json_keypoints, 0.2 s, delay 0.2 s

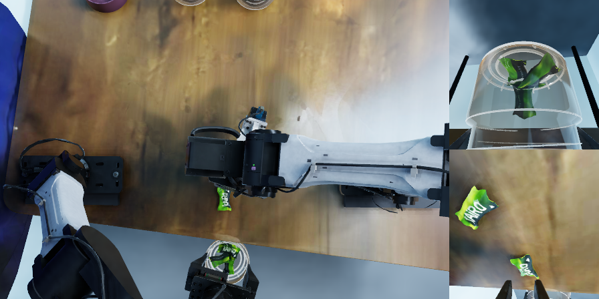R -7 -3 57, -17 17 -97, -30 -95 -11, 21. L -174 9 1, 46 -15 -87, 25 97 -3, 81. Camera 2 2 864, 6 1 -100, 1 -100 -1
{"right": {"points": [13.2, -23.9, 173.7, -0.8, 16.1, 59.6, -13.2, -22.8, 54.9]}, "left": {"points": [-229.4, 26.6, 106.3, -160.9, 58.1, 0.1, -186.7, -39.8, 2.7]}}

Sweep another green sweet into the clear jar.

{"right": {"points": [13.6, -23.8, 173.6, -0.5, 15.8, 59.4, -12.7, -22.2, 54.8]}, "left": {"points": [-234.9, 34.6, 91.7, -172.4, 66.7, -15.7, -193.8, -21.5, -16.1]}}
